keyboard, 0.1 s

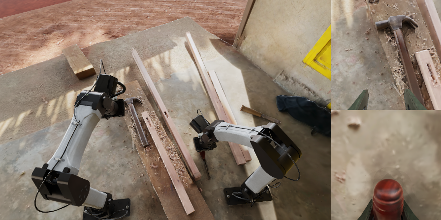R 162 875 351, -7 99 10, 98 5 17, 32. L -231 639 430, -5 89 45, 99 1 10, 49. Camera 892, -2 83 56, 100 3 0

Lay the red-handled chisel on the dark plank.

R> x6
